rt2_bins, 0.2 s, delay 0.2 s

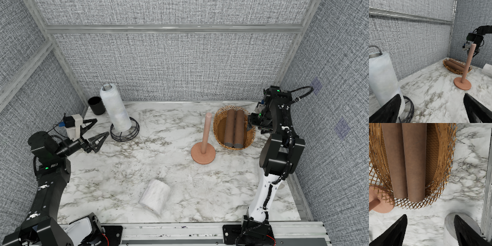R 414 -392 150, 10 10 -99, -18 -98 -11, 69. L 318 273 308, 70 -71 -1, -71 -70 2, 90. Camera -120 -50 882, 62 0 -78, -1 -100 0

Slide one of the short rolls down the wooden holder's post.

0 110 123 131 125 133 130 61 128 128 128 128 128 128 0
